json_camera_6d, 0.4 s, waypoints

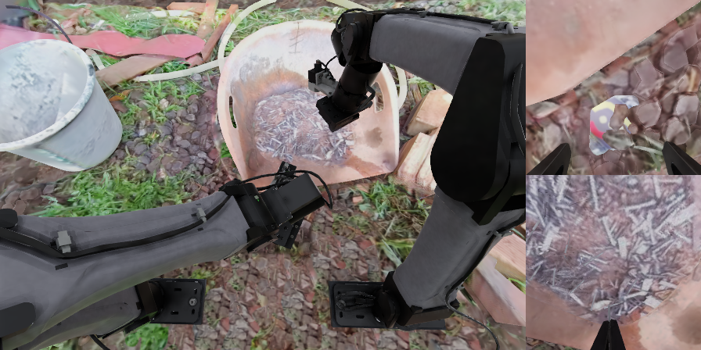R 169 -116 589, -2 39 92, 86 -46 21, 1. L 17 95 540, 13 14 98, 91 37 -18, 81. Camera 590, -2 -37 -93
{"right": {"position": [0.169, -0.116, 0.589], "rotation": [-0.506, -0.799, 0.324, 0.862, -0.460, 0.213], "gripper": 0.001}, "left": {"position": [0.017, 0.095, 0.540], "rotation": [0.388, -0.918, 0.081, 0.912, 0.370, -0.178], "gripper": 0.081}}

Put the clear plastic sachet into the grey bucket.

{"right": {"position": [0.169, -0.116, 0.589], "rotation": [-0.506, -0.799, 0.324, 0.862, -0.460, 0.213], "gripper": 0.000}, "left": {"position": [0.017, 0.108, 0.579], "rotation": [0.394, -0.912, 0.113, 0.910, 0.370, -0.189], "gripper": 0.080}}
